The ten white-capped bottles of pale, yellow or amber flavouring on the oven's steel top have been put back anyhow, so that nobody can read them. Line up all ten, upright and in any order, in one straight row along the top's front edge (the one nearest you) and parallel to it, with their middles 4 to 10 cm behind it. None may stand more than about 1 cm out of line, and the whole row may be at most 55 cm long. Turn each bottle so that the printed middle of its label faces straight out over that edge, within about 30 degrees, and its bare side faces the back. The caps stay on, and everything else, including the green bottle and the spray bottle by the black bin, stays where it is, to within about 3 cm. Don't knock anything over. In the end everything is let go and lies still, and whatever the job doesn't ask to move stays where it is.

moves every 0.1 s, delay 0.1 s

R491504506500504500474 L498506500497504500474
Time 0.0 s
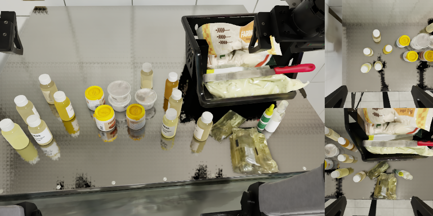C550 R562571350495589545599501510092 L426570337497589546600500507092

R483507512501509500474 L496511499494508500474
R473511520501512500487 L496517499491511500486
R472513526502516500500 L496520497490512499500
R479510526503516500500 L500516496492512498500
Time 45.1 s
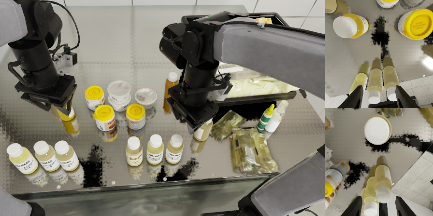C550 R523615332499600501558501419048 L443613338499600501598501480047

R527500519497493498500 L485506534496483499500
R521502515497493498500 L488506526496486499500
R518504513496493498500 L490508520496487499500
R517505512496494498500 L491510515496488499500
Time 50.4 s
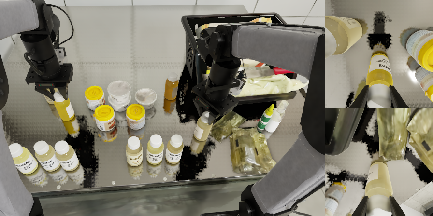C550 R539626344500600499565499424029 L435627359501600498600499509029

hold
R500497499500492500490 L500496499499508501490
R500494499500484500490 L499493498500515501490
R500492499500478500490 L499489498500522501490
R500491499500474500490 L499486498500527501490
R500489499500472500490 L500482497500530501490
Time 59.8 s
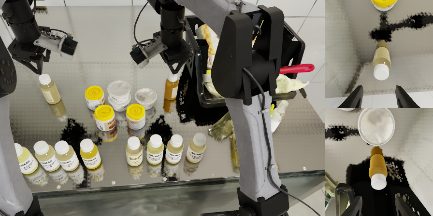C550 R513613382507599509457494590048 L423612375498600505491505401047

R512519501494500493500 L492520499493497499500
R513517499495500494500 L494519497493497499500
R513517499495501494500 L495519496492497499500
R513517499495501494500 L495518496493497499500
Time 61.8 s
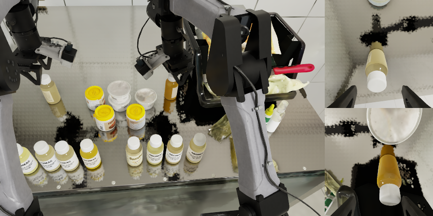C550 R517622380515599500456507590066 L421621374500600495495495400065

R495506511506500503500 L500510505504500501500
R496506511505500503500 L500509505504500501500
R495503512506500503500 L500508505504500501500
R495502513506500504500 L500506505504500501500
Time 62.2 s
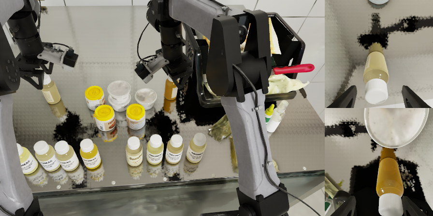C550 R517625380516599499456507590066 L421625374500600495495495400065

R496502511506500503500 L500505504504500501500
R496499511506500503500 L500502503504500501500
R496496511506500503500 L499500503504500501500
R496494511506500503500 L500497503504500501500
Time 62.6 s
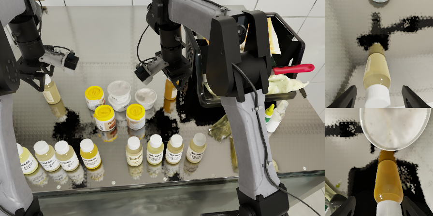C550 R517628381515599500456507590066 L420627374500600495495495400065

R496494510505500503500 L500496503504500501500
R496494510505500503500 L500496502503500500500
R497494508505500503500 L500496502503500500500
R497494507504500502500 L500495502503500500500
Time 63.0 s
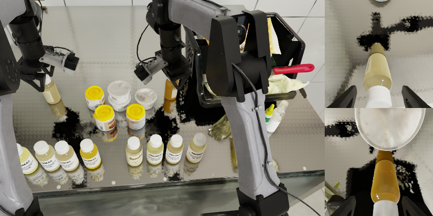C550 R517628382515599502456505590066 L420627374500600495495495400065

R499494504503500502500 L501494502503501500500
R500493502 L500493502
R500494501 L501494502
R500494500 L501497501
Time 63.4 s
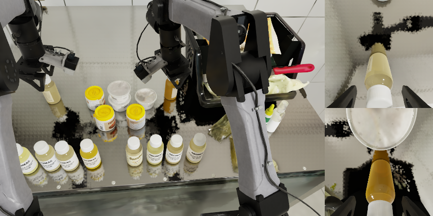C550 R516628383514599504456503590066 L420627375499600497495497400065

R500494500 L501500500
R500496499
hold
hold
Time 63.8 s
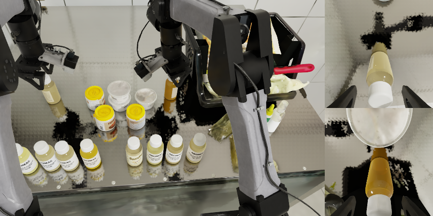C550 R516626384513599505456501590066 L420626375499600499495498400065

hold
hold
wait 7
R500501499499500500460 L501501499499500500460
R500500499499500500460 L501501499499500500460
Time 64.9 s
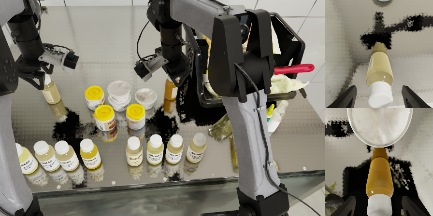C550 R516626383513599505456501590066 L420626375499600498495498400065

R500501499499500500471 L500501499500500500471
R500500499499500500489 L500501499500499500488
R500500499499500500490 L500501499499499500489
R500500500499500499491 L500501499499500500489
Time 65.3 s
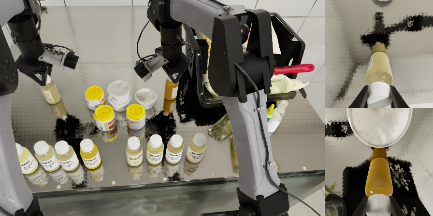C550 R516626383513599505456501590029 L420626375499600499495498400030

hold
R500496499500505499490 L500496499499493500490
R500492500500511500490 L501491499500486500490
R499489501501517500490 L502483497500478500490
R499487502501521500490 L503475496500474500490
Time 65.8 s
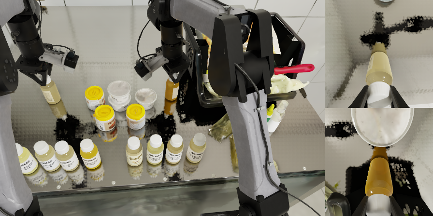C550 R516624383513599504459502591029 L420626374499600498500498400030

R500487497501523500490 L511466490500471500490
R502487491500524500490 L518458485502470501490
R502492491499519499490 L518464486502477501490
R502488489501518500490 L523462482504479501490
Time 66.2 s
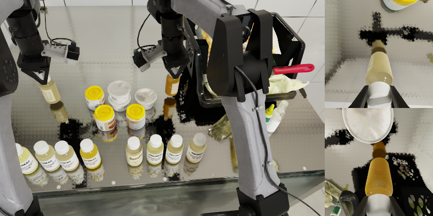C550 R517620382513599503477501597029 L423621372499600496524497403030

R500484489503517501490 L525466478503479500490
R500482488504517501490 L525470476502479500490
R500479482503517501490 L527468477503479500490
R501477479504518501490 L528468475504478500490
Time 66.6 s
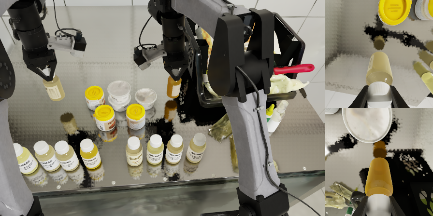C550 R518619379514599500492501600029 L430612366499600499540499409030

R501478477503517501490 L527469474504478499490
R501480469502519501490 L530471473503476499490
R500483463502520501490 L532474475503473499490
R499486468502516501490 L526482480502477499490
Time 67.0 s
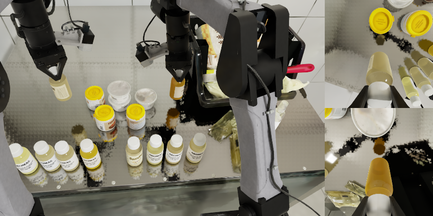C550 R520615372514599498508501600029 L439604359499600502556502417030

R498486471503516501490 L527488479500477499490
R498487473504517501490 L529492477500477499490
R500490472503516501490 L529493477500478499490
R500490473503517501490 L533492475500477499490
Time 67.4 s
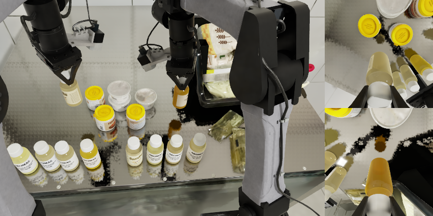C550 R521613362515599494522503597029 L449602352499600500570500429030

R501490475504518501490 L532491476501476499490
R502491477503517501490 L530493477501476499490
R505492480503517501490 L532495477500476499490
R508493483503517501490 L534496477500475500490
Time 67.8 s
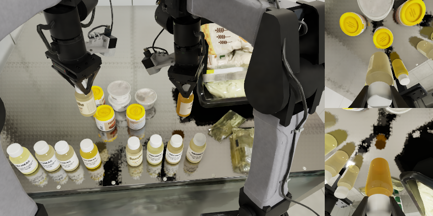C550 R523611354514599491536503593029 L460602344499600498582500442030

R509494485503516500490 L531496479500476500490
R518494486503518500490 L528502479501474500490
R528494487503521500490 L524506480501471500490
R538495487503524500490 L519511483502472500490
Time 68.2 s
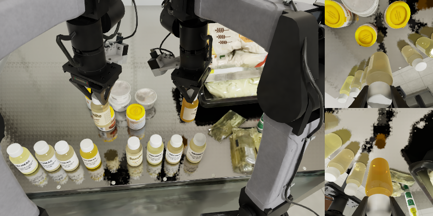C550 R527610348513599489549503587029 L470604336499600495591499459030

R541495489504524500490 L517512490505475499490
R537497489504523500490 L512512495506479499490
R534500489504523500490 L510510498507483498490
R525503489504523500490 L510508500508485498490
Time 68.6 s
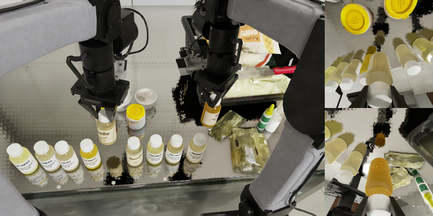C550 R541609344511598486568503573029 L473610329497600492597501478030

R517505489504523500490 L509507500508487498490
R507506487504523500490 L509506499507487498490
R501507486504523500490 L508507499507487498490
R494509482504524500490 L507507500507487498490
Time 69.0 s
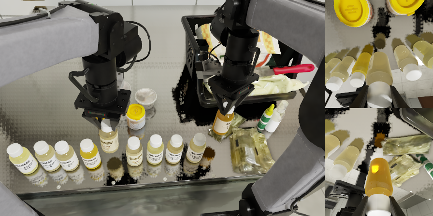C550 R547610338509598484582502557029 L475614325497600493599502488030

R490510481504525500490 L507507500506486498490
R488514483504525500490 L507505502506486498490
R486517487504525500490 L507505502506486498490
R487520494505525500490 L506505503506486498490
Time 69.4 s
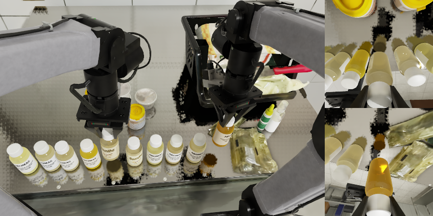C550 R546613331506598482593501538029 L475618322497600493600503499030

R489521498505525500490 L506505503506486498490
R492515503505519500490 L505502505506489498490
R494513504505518500490 L505502505506489498490
R495511503505518500490 L504502505506488498490
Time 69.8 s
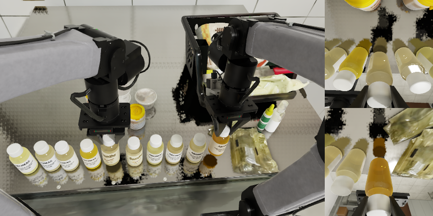C550 R545619328504598481598500519029 L476621321498600493599503510030

R496511502504516500490 L504501505506489498490
R497510501504516500490 L504501505506488499490
R497509502504517500490 L504502506506487499490
R497509502504516500490 L504502506506487499490
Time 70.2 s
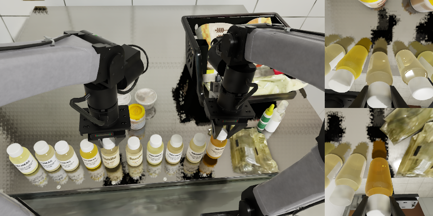C550 R544622328502598482600499505029 L475623320498600494598503519030

R498508501504514500490 L503503506506488499490
R499508502504511500490 L503503506506490499490
R499507502503509500490 L503502506506492498490
R499505503503506500490 L503499507506494498490
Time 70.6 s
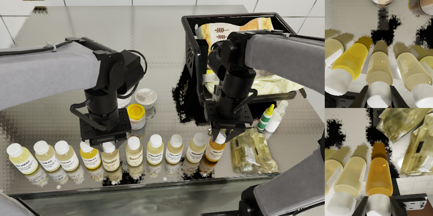C550 R544624327500598482600499495029 L475625319498600494596504528030

R499503504503505500490 L504498508505496499490
R499503503503504500490 L504498508505497499490
R500503503503503500490 L504498508505497499490
R500503503502503500490 L504498508505498499490
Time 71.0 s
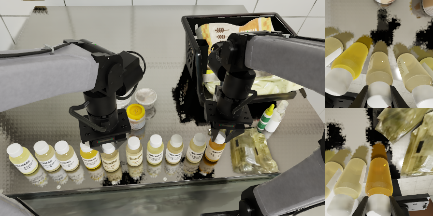C550 R544625327500599483600499493029 L475625319499600495595503531030

R500501502502502500490 L503498508504499499490
R500500503 L502498506503499500490
L500498503
L499498502
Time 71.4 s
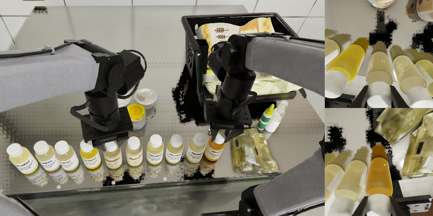C550 R544625327500599485600499491029 L476625320500600497594501533030

L499498502
L499498502
L499498502
L499498502
L499498502
L500498501
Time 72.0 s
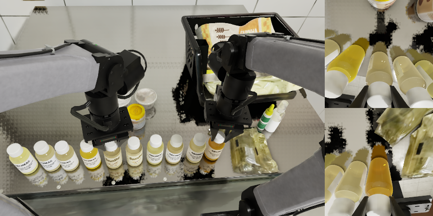C550 R544625328500599485600499490029 L476625320500600497594501533030

L500498501
L500498501
L500498501
L500498500
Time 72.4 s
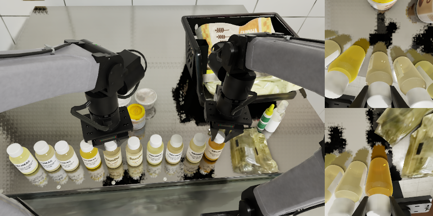C550 R544625328500599485600499490029 L476625321500600498594501533030

hold
hold
hold
R500502499500500500521 L499501499500500500519
R500504499500500500521 L499503499500500500519
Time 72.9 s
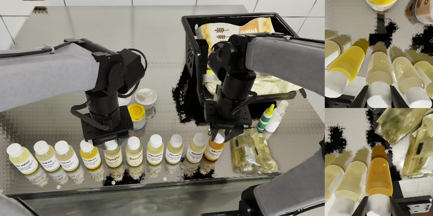C550 R544625328499599485600499490032 L476625321500600498594501533032

R500504499500500500514 L500503499500500500514
R500504500 L499503499
R500498501 L499499499
R499493501 L499493499
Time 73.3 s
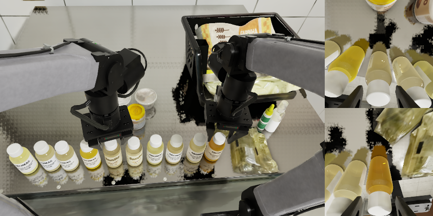C550 R544625327500599485600499490048 L476625321500600499594500533047

R499488501 L499488499
R499484501 L499485499
R499476501 L498480497
R500472500 L497477496
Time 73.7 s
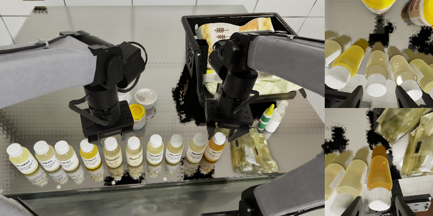C550 R544623328499599486600499490048 L477621322501600500594499533047

R500460498 L497463495
R500450495 L496453494
R501461494 L495465493497500502500
R501478491496500499500 L493484490496500502500
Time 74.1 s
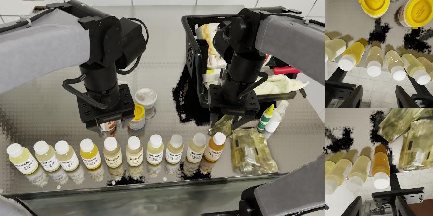C550 R543611330498599490600501490048 L478608323503600503594497533047

R502493488494500499500 L492502488494500503500
R501497492495500499500 L494506492495500503500
R500498495497500500500 L496505495496500502500
R499498497 L497505497497500502500
